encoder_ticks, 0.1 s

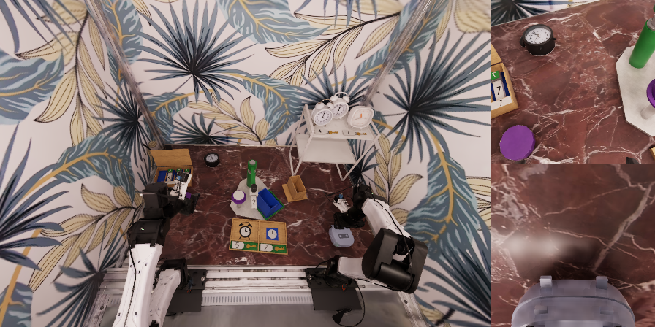R joints -24 78 48 -60 -1 -28, 192 -390 68, -1 0 -100, 7 -100 0, 45. L joints 3 43 49 -42 19 13, 259 263 250, 77 -28 -57, -35 -94 -1, 60. Camera -94 68 887, 62 -3 -79, -1 -100 3
1781,2934,2599,1367,2039,1732,45,2084,2533,2610,1571,2259,2194,60

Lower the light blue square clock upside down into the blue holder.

1777,2922,2616,1338,2041,1733,33,2084,2533,2610,1571,2259,2194,60
